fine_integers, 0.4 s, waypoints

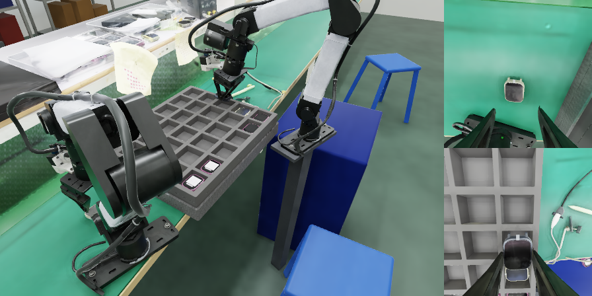R 252 -175 112, 26 7 -96, 26 -97 0, 41. L 141 318 63, 12 5 -99, 38 -92 0, 64. Camera -402 403 581, 59 -51 -62, -65 -76 0
25246,-17507,11229,-30502,-4006,-4239,4126,14127,31847,6336,-30484,-6091,-2055,6371

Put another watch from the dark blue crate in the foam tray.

24895,-17419,11069,-30505,-4023,-4129,3500,14035,32020,6336,-30332,-6097,-2080,6354
